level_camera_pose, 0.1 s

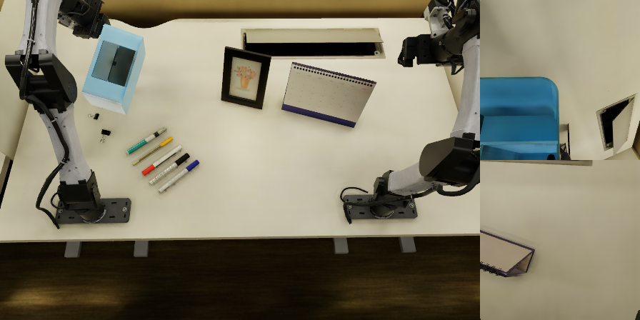R 445 674 588, 0 89 46, 100 -2 4, 92. L -351 765 742, 40 90 18, 25 -30 92, 2. Camera 972, 1 91 42, 100 -1 0
R611668397500589546600498504092 L412691435540590518525470592002

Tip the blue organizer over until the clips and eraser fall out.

L420685436533592523542464583000
